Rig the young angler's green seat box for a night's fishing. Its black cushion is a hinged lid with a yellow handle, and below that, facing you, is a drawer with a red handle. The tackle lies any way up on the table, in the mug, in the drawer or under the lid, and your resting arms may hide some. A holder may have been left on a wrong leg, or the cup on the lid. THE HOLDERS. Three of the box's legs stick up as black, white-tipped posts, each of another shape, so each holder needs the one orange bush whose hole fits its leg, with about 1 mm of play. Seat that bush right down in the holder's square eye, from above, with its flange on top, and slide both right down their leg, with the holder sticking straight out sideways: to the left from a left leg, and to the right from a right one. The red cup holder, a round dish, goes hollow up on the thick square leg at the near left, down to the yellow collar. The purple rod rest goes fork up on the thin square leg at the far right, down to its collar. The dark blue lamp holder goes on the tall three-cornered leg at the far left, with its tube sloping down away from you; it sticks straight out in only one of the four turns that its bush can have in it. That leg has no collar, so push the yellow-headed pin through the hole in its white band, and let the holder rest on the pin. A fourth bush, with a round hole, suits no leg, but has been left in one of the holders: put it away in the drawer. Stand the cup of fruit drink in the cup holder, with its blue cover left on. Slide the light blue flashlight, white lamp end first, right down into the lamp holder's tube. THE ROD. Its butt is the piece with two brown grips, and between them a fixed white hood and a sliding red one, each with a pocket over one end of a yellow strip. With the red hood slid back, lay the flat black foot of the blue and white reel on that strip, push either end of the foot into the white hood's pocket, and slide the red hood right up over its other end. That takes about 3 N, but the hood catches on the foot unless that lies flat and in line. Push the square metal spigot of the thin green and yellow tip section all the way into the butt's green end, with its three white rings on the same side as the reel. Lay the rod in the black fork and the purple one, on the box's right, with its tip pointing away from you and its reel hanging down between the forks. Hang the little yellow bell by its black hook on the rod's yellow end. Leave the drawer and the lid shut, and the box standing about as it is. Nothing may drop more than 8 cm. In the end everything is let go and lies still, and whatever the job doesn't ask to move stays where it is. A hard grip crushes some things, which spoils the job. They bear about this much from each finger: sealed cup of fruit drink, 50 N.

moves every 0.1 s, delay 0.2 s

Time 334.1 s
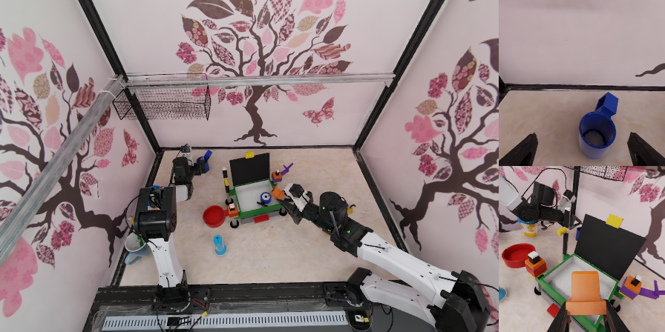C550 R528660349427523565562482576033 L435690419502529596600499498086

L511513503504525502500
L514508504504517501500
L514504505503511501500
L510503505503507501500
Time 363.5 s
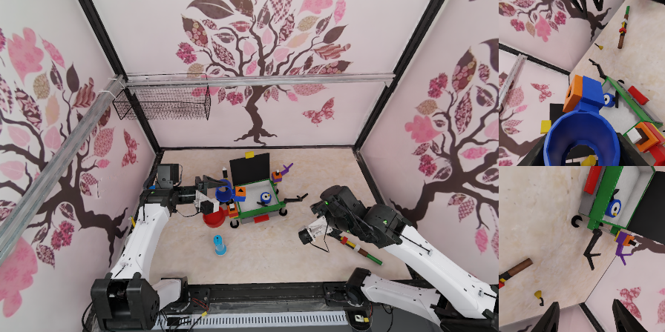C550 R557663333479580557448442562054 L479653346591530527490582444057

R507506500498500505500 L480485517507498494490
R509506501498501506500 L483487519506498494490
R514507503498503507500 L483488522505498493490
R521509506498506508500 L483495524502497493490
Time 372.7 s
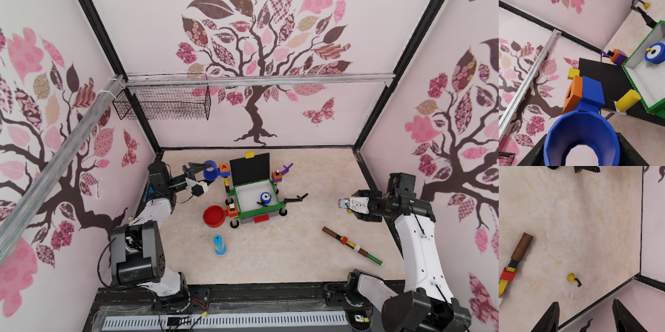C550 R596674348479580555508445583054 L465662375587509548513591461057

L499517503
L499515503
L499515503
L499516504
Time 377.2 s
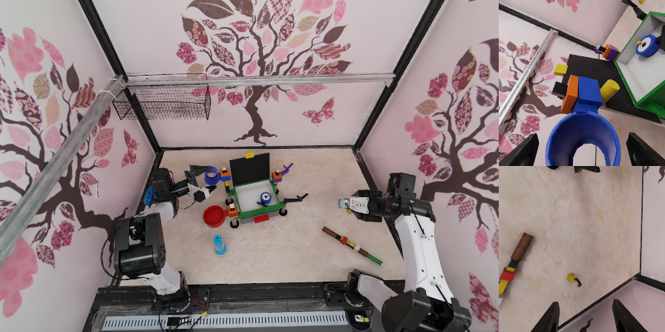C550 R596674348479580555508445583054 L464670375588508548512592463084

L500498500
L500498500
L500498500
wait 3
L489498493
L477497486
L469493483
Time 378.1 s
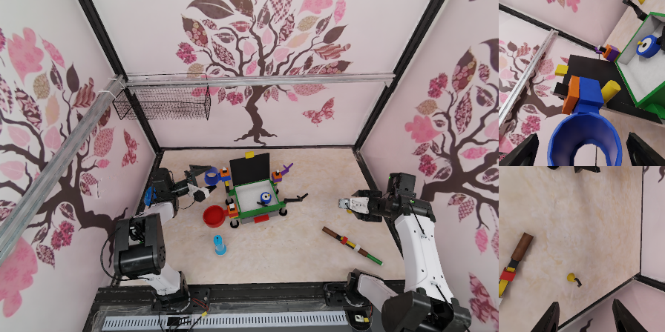C550 R596674348479580555508445583054 L464670375588507548512592463084

L467492482501502501500
L479497486499502502500
L487500490498500503500
L500504490495500505500
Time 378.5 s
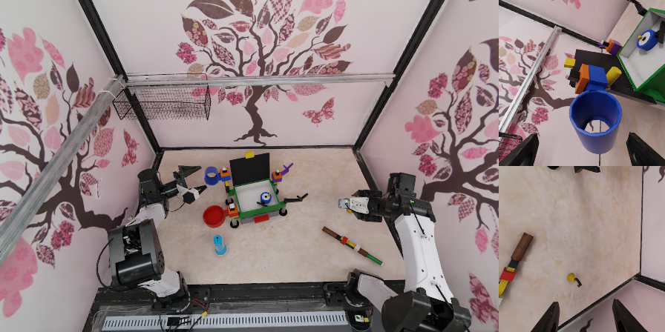C550 R596674348479580555508445583054 L454666372586507551512593466084

L506506490494500506500
L508504491492497509478
L510505491490494512478
L511504490488492515488
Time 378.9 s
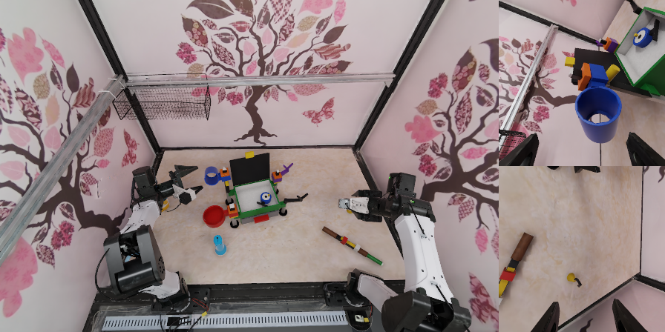C550 R596674348479580555508445583054 L453664370585513552507593465079

L509504490486489518500
L506505490483487519500
L504507490481485519500
L503509490481484519500
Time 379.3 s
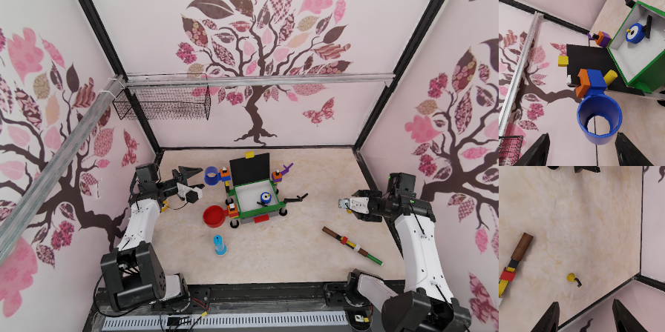C550 R596674348479580555508445583054 L456661368579526556498592460062

L501510490481483520500
L500509490481483520500
L499508490481482520500
L498510490480482521500
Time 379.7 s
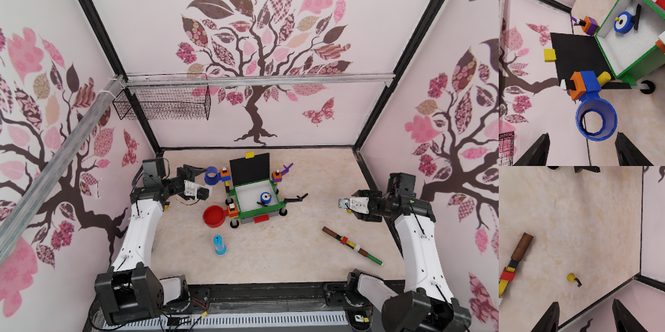C550 R596674348479580555508445583054 L460658365563549561486584447062

L497514489479482521500
L496519485479485523500
L495527481477488524500
L496534471476494524500
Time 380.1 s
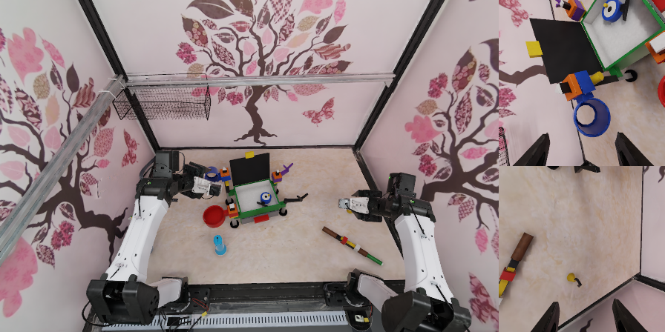C550 R596674348479580555508445583054 L463655362544567560478573435062

L497535462476500524500
L498536456477505521500
L498535455478508519500
L497530463482507515500
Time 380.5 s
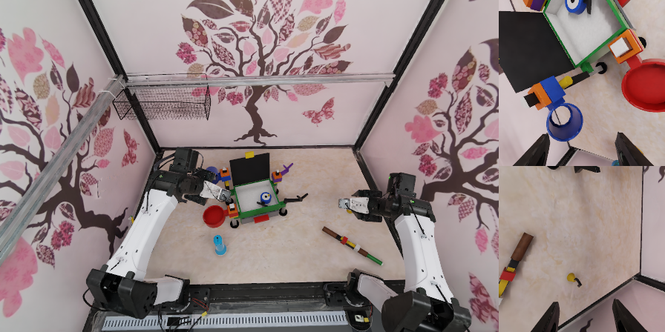C550 R596674348479580555508445583054 L465661354526584548466554423062

L499531462482509515500
L500533459480511516500
L500531463482511514500
L500532461481510514500
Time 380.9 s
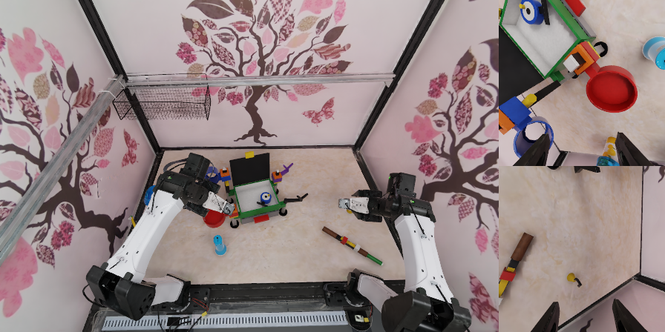C550 R596674348479580555508445583054 L467666343518592534454538420062

L500533458480510513500
L500531460480510512500
L498528462481509512500
L497524465483508512500
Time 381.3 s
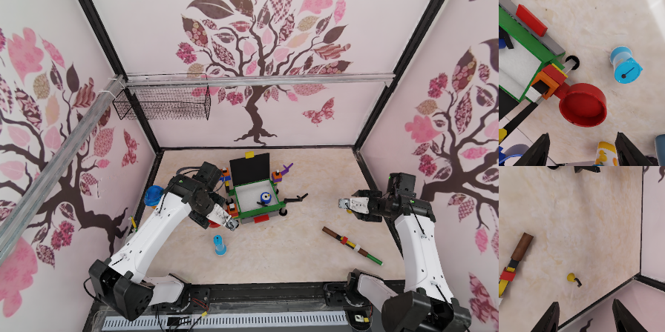C550 R596674348479580555508445583054 L469671335512597522444525421062

L497522467484508511500
L496519470486506511500
L494520478488504509500
L494520484491502507500
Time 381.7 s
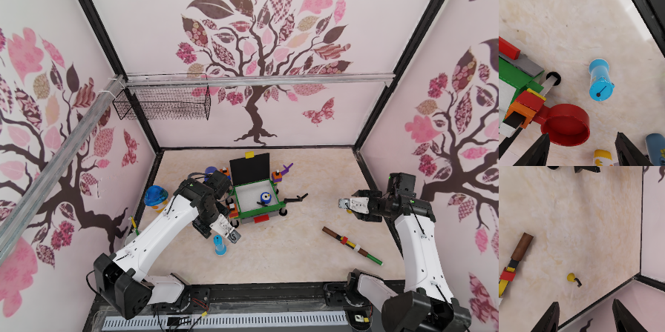C550 R596674348479580555508445583054 L471676326506599509435511425062

L493520489492501506500
L495519492494501505500
L497517493495501504500
L497517494495501504500
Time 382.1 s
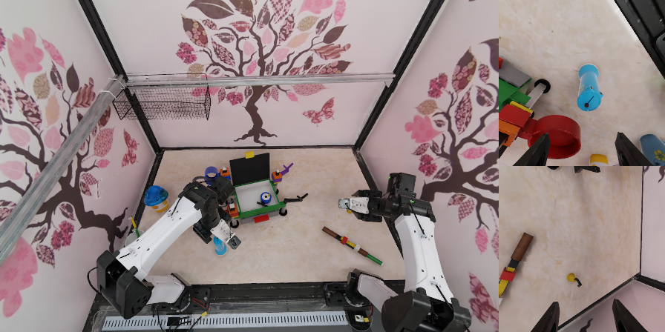C550 R596674348479580555508445583054 L471680323502600505433505426062

L497515494495501503500
L497512494495501503500
L496510493495501503500
L496509493495501504500
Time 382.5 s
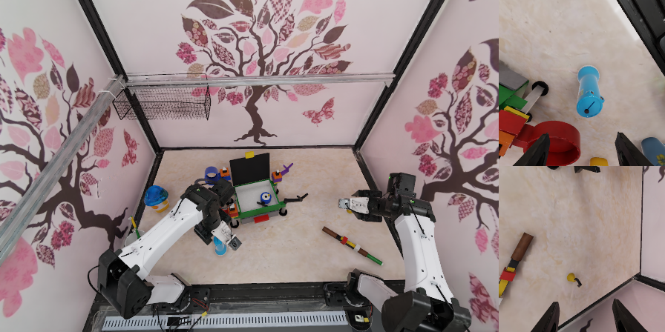C550 R596674348479580555508445583054 L471683323502600504433505426062

L496509492495501504500
L495508492495501504500
L495508492495501504500
L495507493495501503500
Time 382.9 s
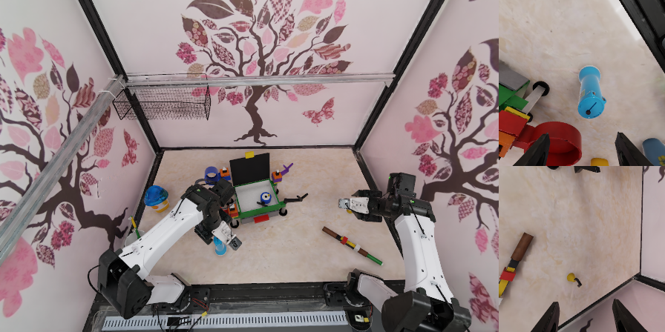C550 R596674348479580555508445583054 L471683323502600505433505426062

L496505494496501503500
L497503495497501502500
L498501497
hold
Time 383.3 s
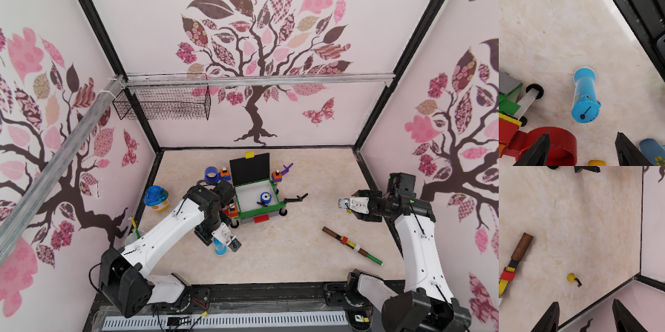C550 R596674348479580555508445583054 L470685322500600502433501426062

hold
hold
hold
hold
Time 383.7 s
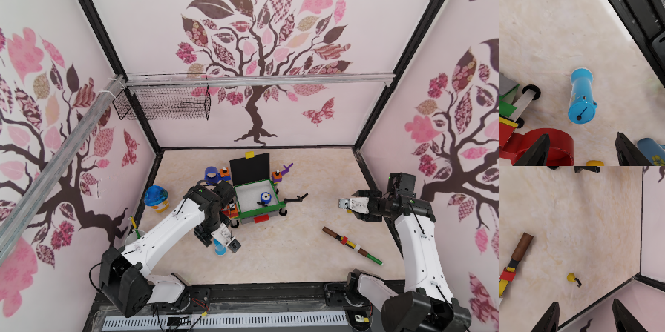C550 R596674348479580555508445583054 L470685321499600500433500426062

L501506500500506500500
L501512500500511499500
L502520501500515499500
L504521504501515498500
L506518506502514498500
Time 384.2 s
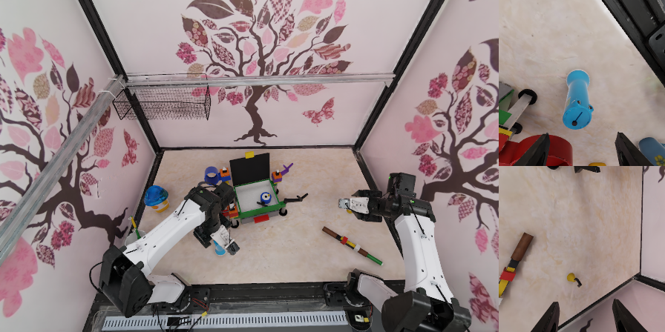C550 R596674348479580555508445583054 L469688320498600498428497430062

L507512507503511497500
L507510507503510497500
L506509506503508497500
L505509505502508498500
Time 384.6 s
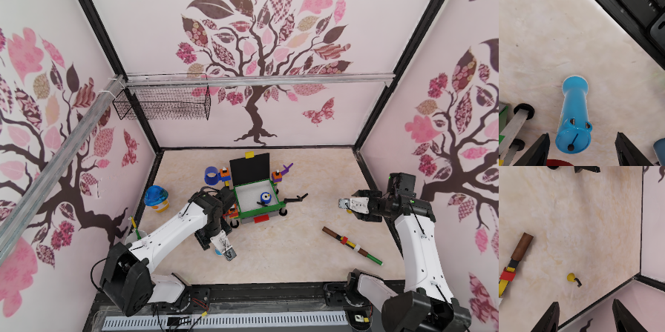C550 R596674348479580555508445583054 L469693320497600497421496439062

L505509505502507498500
L505507505502506498500
L505507504502505498500
L504507504502504498500
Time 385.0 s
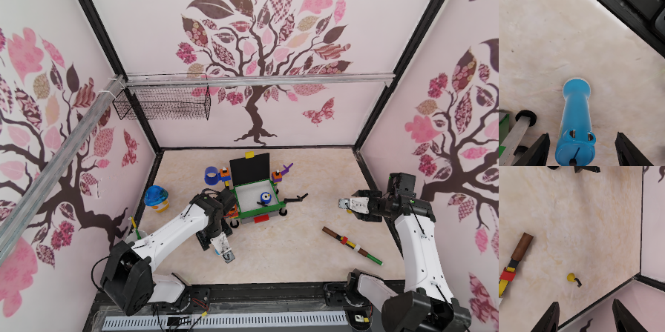C550 R596674348479580555508445583054 L469697320497600498416497446062

L504505504502503498500
L504503504502502498500
L504500504
L504500503
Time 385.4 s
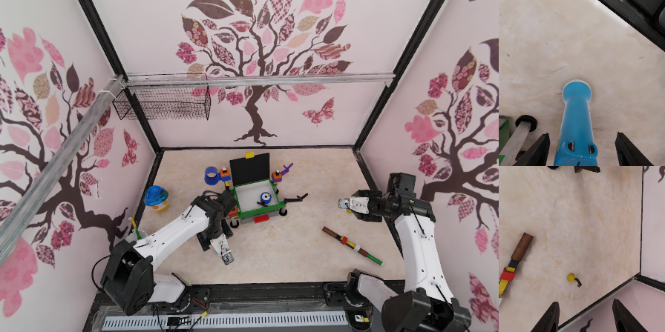C550 R596674348479580555508445583054 L469699320497600498414497449062

L503500503
L503500502
L502500502
L502500501
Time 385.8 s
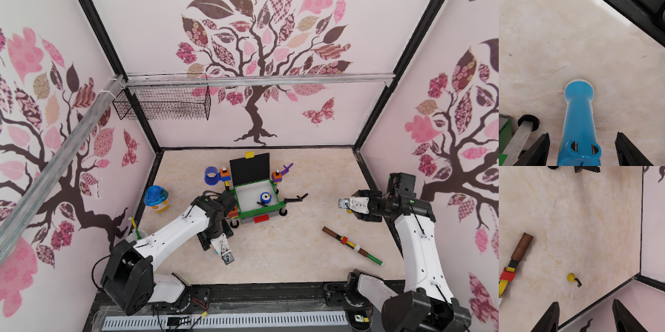C550 R596674348479580555508445583054 L470699321498600499414498450062

hold
hold
hold
L500499499500500500460
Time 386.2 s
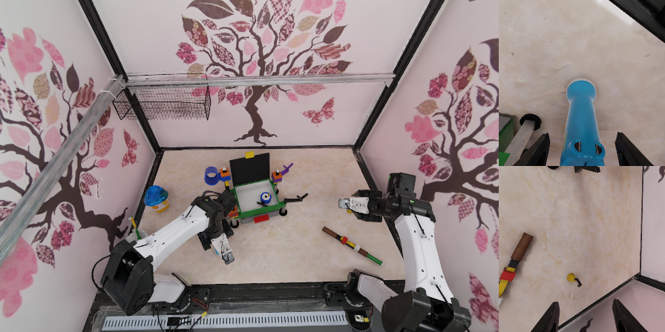C550 R596674348479580555508445583054 L470699322499600500414499450062

L500499499500500500460
L500499500500500500460
L500500500499500500469
L500499500500500500469
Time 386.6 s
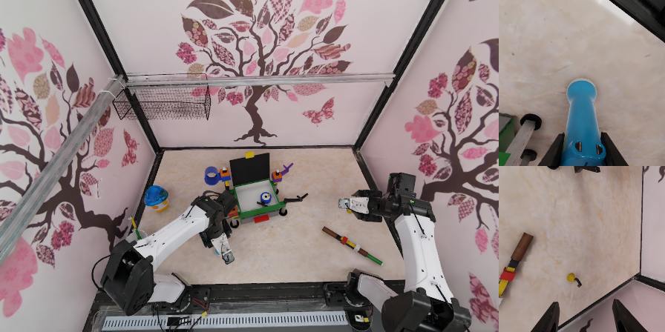C550 R596674348479580555508445583054 L470699322499600500414499450032

L500499500500500500469
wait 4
L498482500502500499490
L496464500504499499490
L484461494509498502490
L472466487513497505490
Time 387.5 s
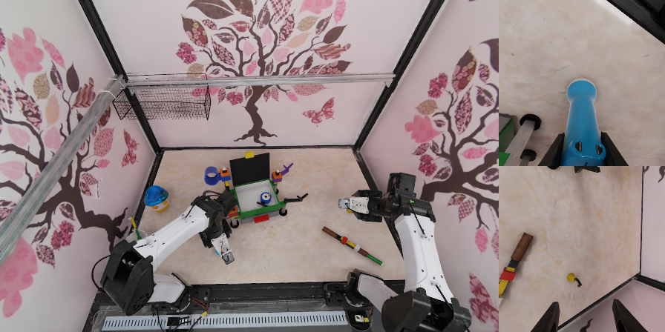C550 R596674348479580555508445583054 L470697321499600500413499450032

L465481482512496508490
L461485481513495509490
L459485484515494510490
L465485489515494508490
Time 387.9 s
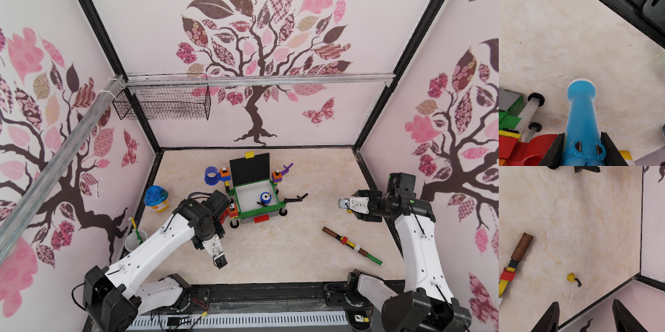C550 R596674348479580555508445583054 L464687318499599513414505450032

L462478490519493507490
L458473491522492507490
L459462497525491505490
L462453504527490505490
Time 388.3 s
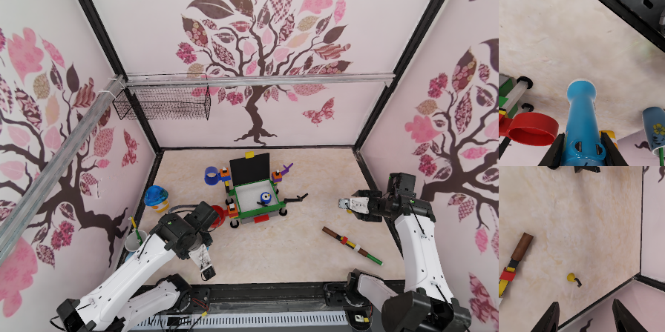C550 R596674348479580555508445583054 L456682313495597525414509449032

L477442521528489503490
L489436535530489501490
L492433541530487500490
L492433543530486500490
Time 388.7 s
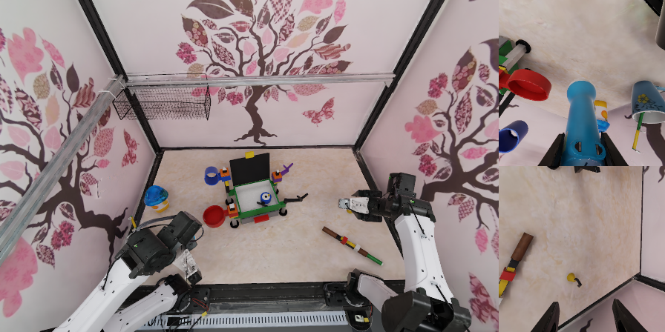C550 R596674348479580555508445583054 L446667311490586550417521448032

L497434543531487498490
L501435542532488495490
L511453541531488494490
L519470540530487492490
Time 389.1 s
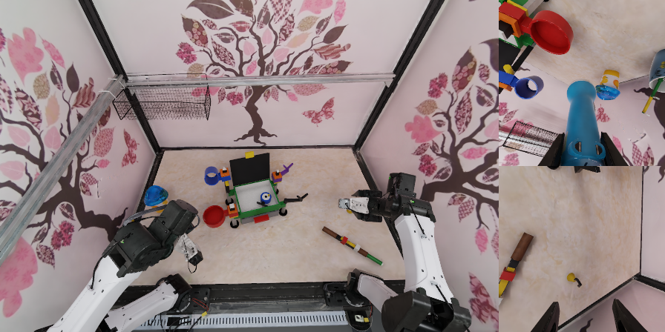C550 R596674348479580555508445583054 L445651321486573567421532448032

L527487537529487491490
L529496535528485489490
L529497532528485487490
L528495530528485485490
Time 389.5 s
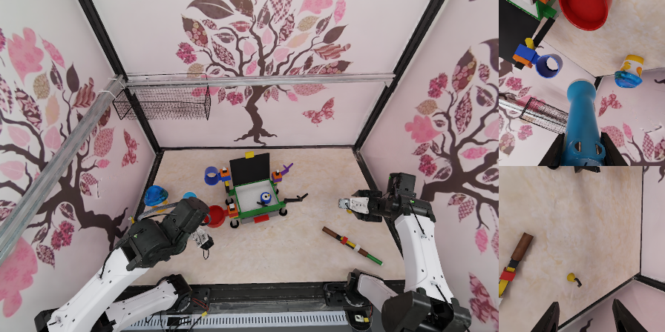C550 R596674348479580555508445583054 L452648329484559579423543452032

L525494527527485484490
L524493524527486483490
L522492522525487483490
L520491520523488484490
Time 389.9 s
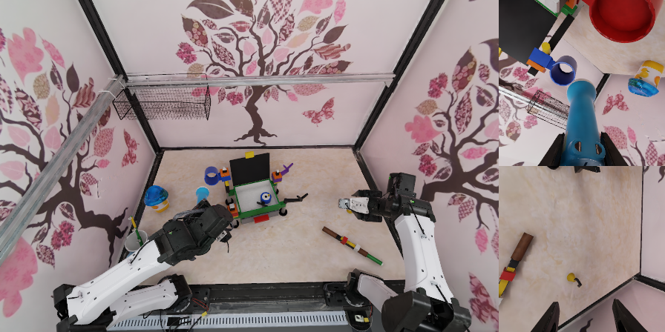C550 R596674348479580555508445583054 L462654336481547586428553455032

L514486516520489485490
L507486516517491487490
L501488515514492489490
L498490515512492492490
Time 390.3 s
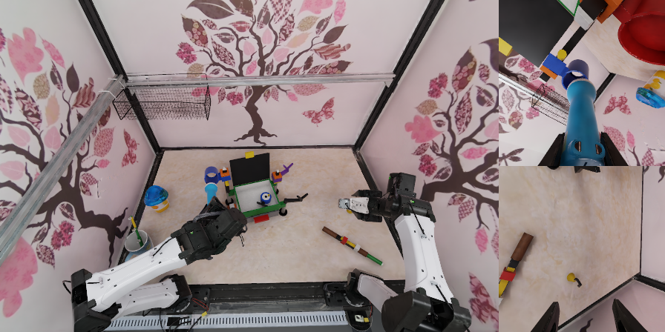C550 R596674348479580555508445583054 L468658340479538590434562458032

L497490515510493493490
L497489512509494494490
L499490511509495495490
L501491511508497495490
